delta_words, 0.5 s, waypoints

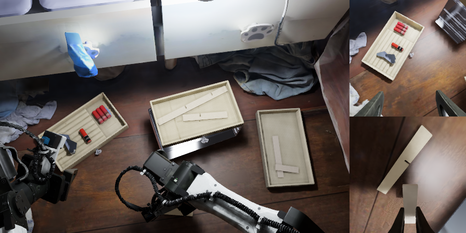R 23 915 91, 0 100 0, -55 0 83, 16. L -268 776 140, 21 83 52, 93 0 -37, 70. Camera 967, 0 95 32, 100 0 0

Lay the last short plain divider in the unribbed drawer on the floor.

R right 176 up 20 away 66 tipnear 1 cw 23 tipleft 1 close 6 L right 0 open 1
